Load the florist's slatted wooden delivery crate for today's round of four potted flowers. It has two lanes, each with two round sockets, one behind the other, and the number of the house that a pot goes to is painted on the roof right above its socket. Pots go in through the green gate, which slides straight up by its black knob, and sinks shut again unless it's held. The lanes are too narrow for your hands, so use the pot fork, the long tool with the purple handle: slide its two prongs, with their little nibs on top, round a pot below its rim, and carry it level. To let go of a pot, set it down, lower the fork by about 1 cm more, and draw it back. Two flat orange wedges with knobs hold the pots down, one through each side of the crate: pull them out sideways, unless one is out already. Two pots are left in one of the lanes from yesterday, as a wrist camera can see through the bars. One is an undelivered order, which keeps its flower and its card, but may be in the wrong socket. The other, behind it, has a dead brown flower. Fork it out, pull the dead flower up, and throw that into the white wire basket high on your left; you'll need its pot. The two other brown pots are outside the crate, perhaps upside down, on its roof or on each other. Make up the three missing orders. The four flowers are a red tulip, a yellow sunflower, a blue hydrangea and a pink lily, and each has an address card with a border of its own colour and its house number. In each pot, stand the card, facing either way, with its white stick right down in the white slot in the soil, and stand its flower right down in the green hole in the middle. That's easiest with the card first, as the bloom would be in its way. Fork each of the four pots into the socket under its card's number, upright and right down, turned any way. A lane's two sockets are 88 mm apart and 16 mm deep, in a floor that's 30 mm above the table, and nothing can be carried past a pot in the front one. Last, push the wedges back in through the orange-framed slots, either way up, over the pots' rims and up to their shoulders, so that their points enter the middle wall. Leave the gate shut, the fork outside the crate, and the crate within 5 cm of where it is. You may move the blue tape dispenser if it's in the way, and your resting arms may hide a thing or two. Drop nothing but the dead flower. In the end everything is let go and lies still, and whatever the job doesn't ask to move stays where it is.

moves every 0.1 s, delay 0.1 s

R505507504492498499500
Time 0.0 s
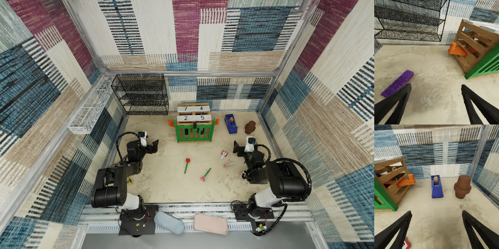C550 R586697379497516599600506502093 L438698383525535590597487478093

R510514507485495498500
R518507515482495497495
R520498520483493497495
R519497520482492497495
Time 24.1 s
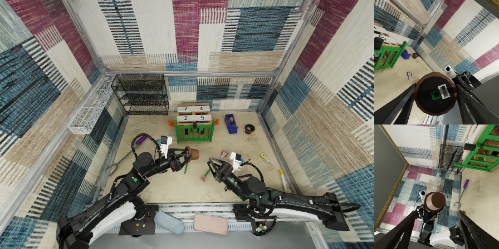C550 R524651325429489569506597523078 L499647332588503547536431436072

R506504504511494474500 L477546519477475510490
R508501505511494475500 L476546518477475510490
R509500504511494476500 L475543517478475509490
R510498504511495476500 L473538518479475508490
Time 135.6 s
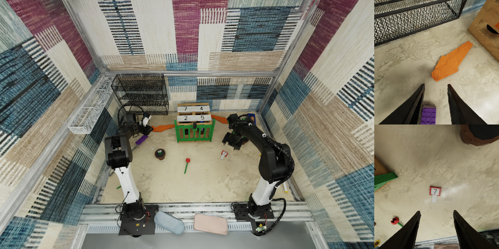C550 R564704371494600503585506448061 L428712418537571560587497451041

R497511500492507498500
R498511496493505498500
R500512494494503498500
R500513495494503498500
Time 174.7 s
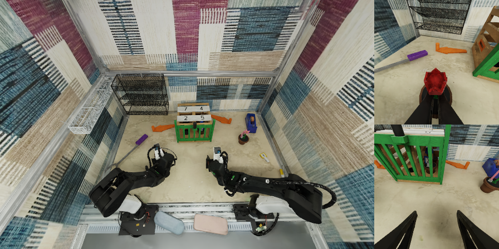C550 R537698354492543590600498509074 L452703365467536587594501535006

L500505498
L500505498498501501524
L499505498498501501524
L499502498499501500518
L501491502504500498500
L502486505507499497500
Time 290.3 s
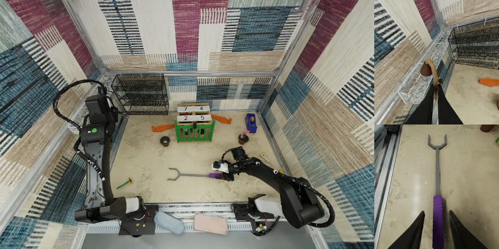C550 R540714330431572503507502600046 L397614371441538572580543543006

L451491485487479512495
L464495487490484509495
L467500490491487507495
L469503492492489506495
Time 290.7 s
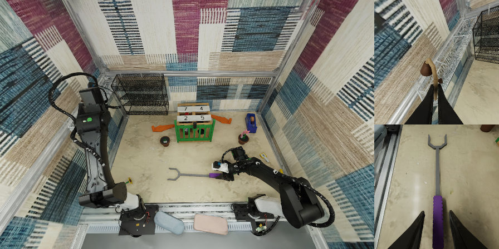C550 R540714330431572503507502600046 L385613370427539556568554550006

L468503493493489506495
L471502495494490506495
L480497497496493505495
L484493497499495505495
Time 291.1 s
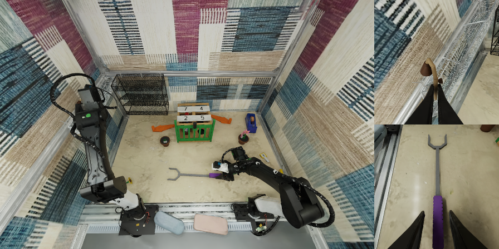C550 R540714330431572503507502600046 L376618370421542545561561551006

L485492496500495505495
L486493495500495504495
L486495497500496504495
L487496498499496503495
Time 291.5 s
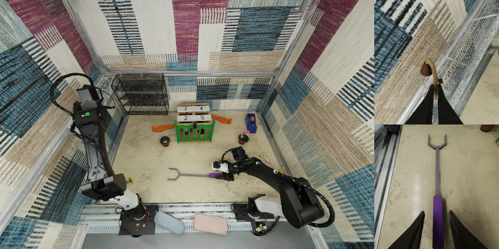C550 R540714330431572503507502600046 L373618370419541542558562552006

L488495498500496504495
L488495498500496504495
L489494497500497504495
L491494496500497503495
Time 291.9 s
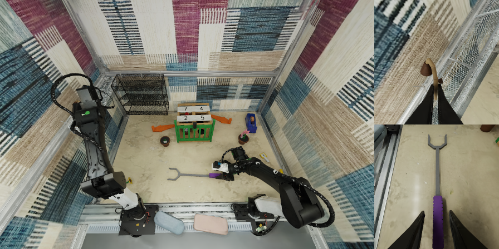C550 R540714330431572503507502600046 L370619371418541540557564552006

L494494497500498503495
L496494497501498502495
L496493496501498502495
L496492496501499502495
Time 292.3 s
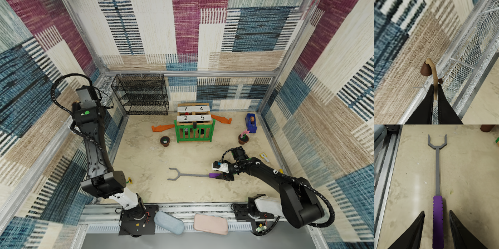C550 R540714330431572503507502600046 L370620371417541539556564552006

L497492496
L498494497
L499496499
L500497499
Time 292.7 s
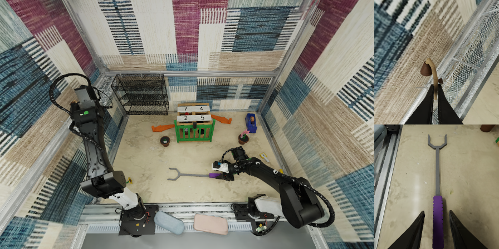C550 R540714330431572503507502600046 L369618370416539538555565553006

L500498499
L500498499
hold
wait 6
L501499500501500500535
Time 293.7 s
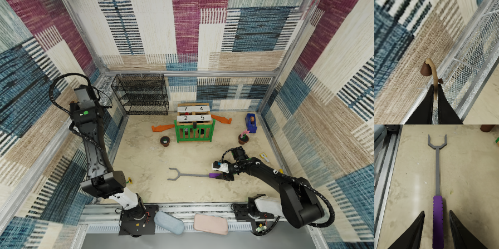C550 R540714330431572503507502600046 L368618370416539538554565553006

L501499500501500500535
L501499500500500500524
hold
hold
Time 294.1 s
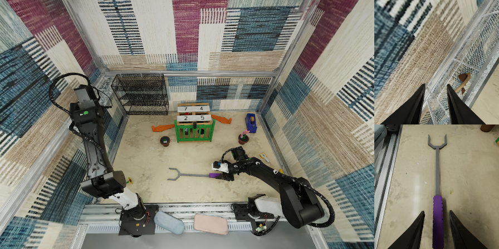C550 R540714330431572503507502600046 L368617370416538539554565554039

L501502500
L501503500
L501503499
L509501494
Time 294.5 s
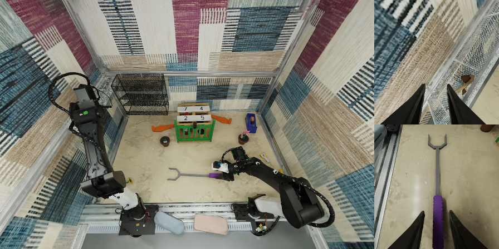C550 R540714330431572503507502600046 L368617370416538539554565554039

L516499490498498499500
L520498487498498499500
L516498488
L513496488
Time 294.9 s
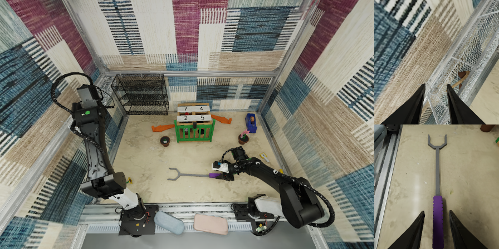C550 R540714330431572503507502600046 L373617369416539538554565552039

L511494490
L512494493501499500500
L511495494
L509497494
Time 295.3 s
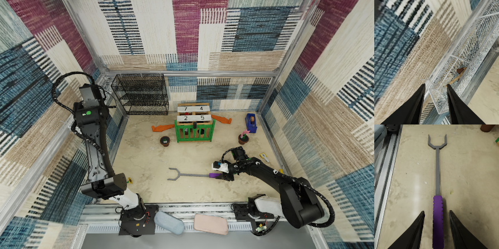C550 R540714330431572503507502600046 L376615367416538538554565553039

L509497494500500500500
L509496494
L508497495
L506498496
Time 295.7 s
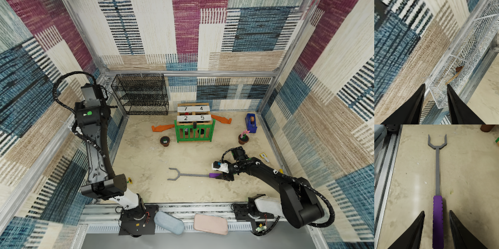C550 R540714330431572503507502600046 L378614366416538538554566553039

L503499496
L502500497
L502500497
L502500497
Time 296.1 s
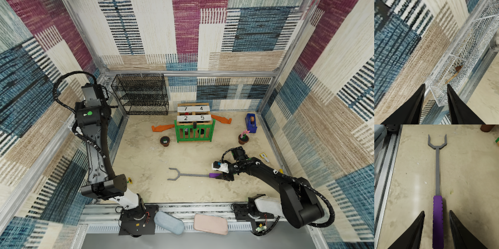C550 R540714330431572503507502600046 L379613366416538538554566553039

L502500498
hold
hold
hold
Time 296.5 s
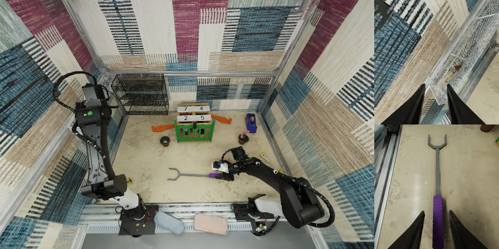C550 R540714330431572503507502600046 L379613366416539538554565553039

hold
L511509498498503496505
L522519498496505491505
L532527499494508488512
L537533502492510486510
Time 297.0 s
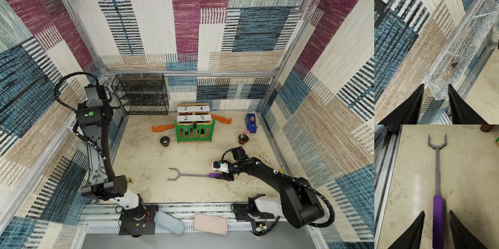C550 R540714330431572503507502600046 L384616365419543540558564550048

L534532504492510487505
L533536505491510487509
L533539506491510486509
L532539507491510486505
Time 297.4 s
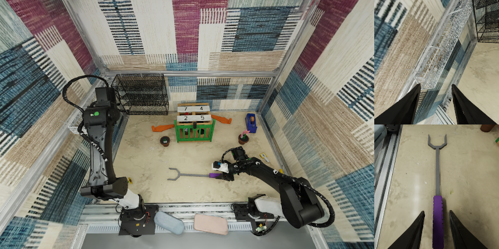C550 R540714330431572503507502600046 L395623366428554544569560540061

L533541508490510486509
L534543509490511486509
L532542509490510486505
L532543509490511486509
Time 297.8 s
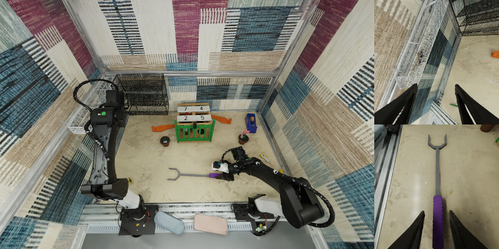C550 R540714330431572503507502600046 L405633368440565546579554528069

L533542509491511486509
L533543509490511486505
L534543511491511486509
L533542512492510486509
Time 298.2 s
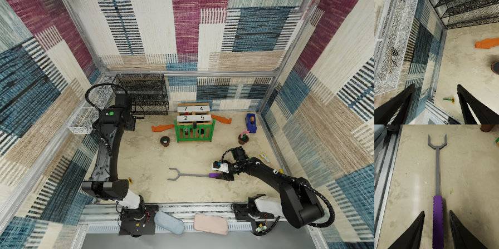C550 R540714330431572503507502600046 L414643370452575546587546516082

L533543513492510486505
L534543514492510486505
L535544516492510486505
L534545517492510486500
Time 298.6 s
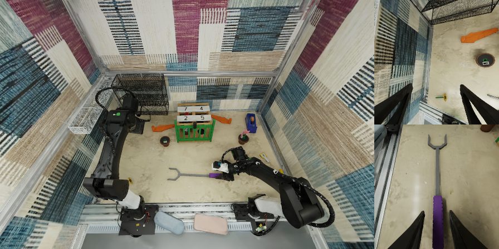C550 R540714330431572503507502600046 L423653371465582544593537505090

L534548518491510487500
L535550518491510487500
L535548517491511487500
L535548517491510487500
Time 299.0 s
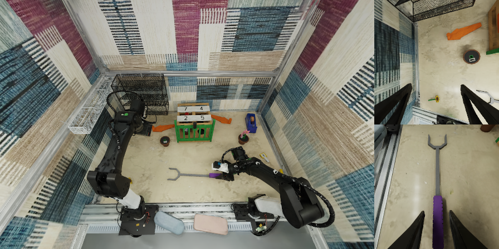C550 R540714330431572503507502600046 L432664375478588541596527494090

L535548517491510487500
L535548516491510488500
L535549515491510488500
L535548515491510488500
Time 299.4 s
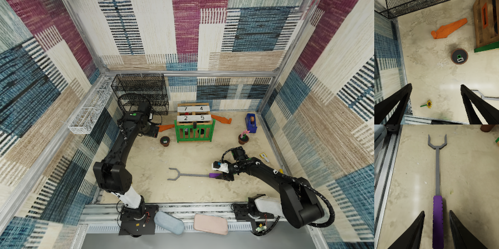C550 R540714330431572503507502600046 L441675379490593536597517485090

L534547515491510488500
L533546515492510489500
L529544513492509491500
L526541511493508492500
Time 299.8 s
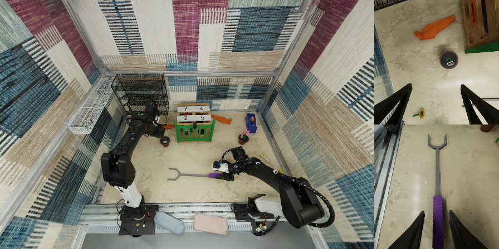C550 R540714330431572503507502600046 L449685383499595532597508478090

L522536509493507493500
L517530506494506495500
L513529502494505496500
L510527501495505497500
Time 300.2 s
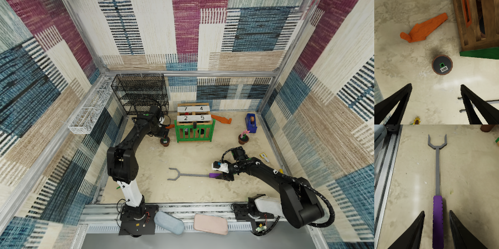C550 R540714330431572503507502600046 L453690386504596529597504475090

L508527499495504497500
L507529498494504498500
L507529498493504498500
L508529498493504498500
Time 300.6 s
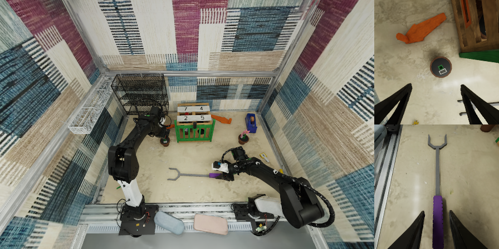C550 R540714330431572503507502600046 L454693387505595529597503475090

L507529497493504498500
L507526496494504498500
L506523495494504498500
L505521495494504498500
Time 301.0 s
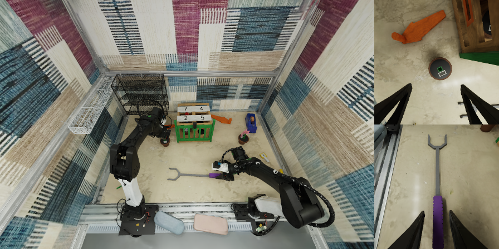C550 R540714330431572503507502600046 L455695388505596528597502474090

L505520495494504498500
L505520495494504498500
L505520495494504498500
L504517495495503499500
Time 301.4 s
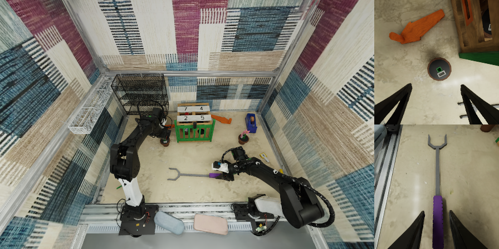C550 R540714330431572503507502600046 L455698387507596526596501473090

L502510496497502499500
L501502499
hold
hold
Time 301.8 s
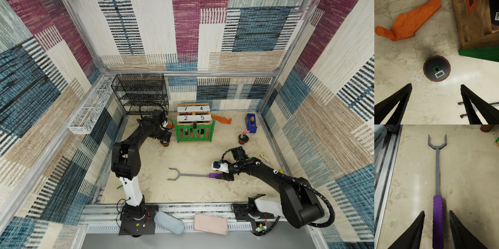C550 R540714330431572503507502600046 L456700386508597523596499470090

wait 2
L499502503501495500500
L500506507501490500500
L502513509501487500500
L504521510501485500500
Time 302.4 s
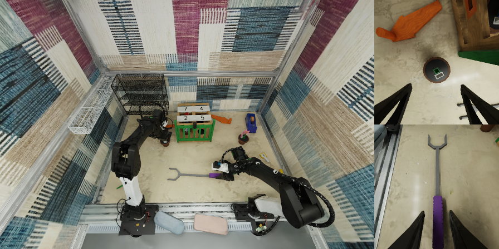C550 R540714330431572503507502600046 L457701388508597525597498475090

L504525509500488500500
L501525508500491501500
L499520508501493501500
L498515507501494502500
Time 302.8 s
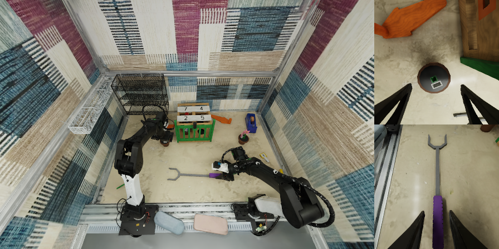C550 R540714330431572503507502600046 L459709389507597524598497482090

L498512505501496502500
L498511504500497502500
L498512502500497502500
L498513501499497502500
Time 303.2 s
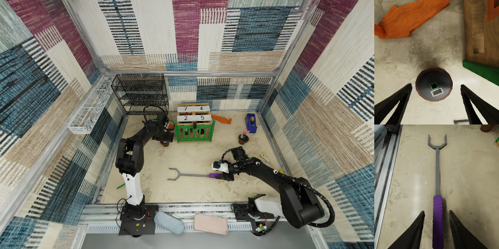C550 R540714330431572503507502600046 L459711391507597525599497483090

L498514500499497502500
L498512501499497502500
L497509500499497502500
L498506500499498502500
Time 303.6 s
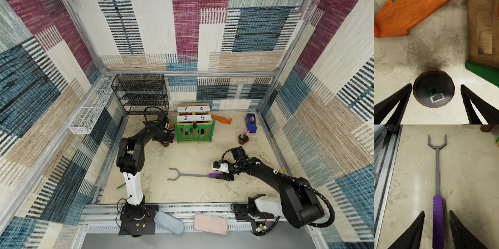C550 R540714330431572503507502600046 L459714391507597524599497483090

L497504500500498502500
L497504500500498502500
L497504499499498502500
L498503499499498502500
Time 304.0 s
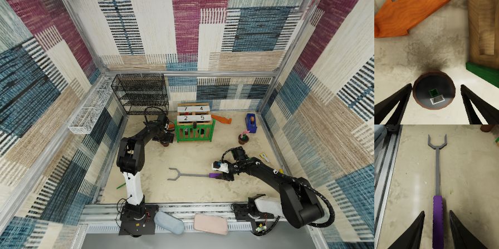C550 R540714330431572503507502600046 L458714391506597525599498484090

L499502499
hold
hold
hold
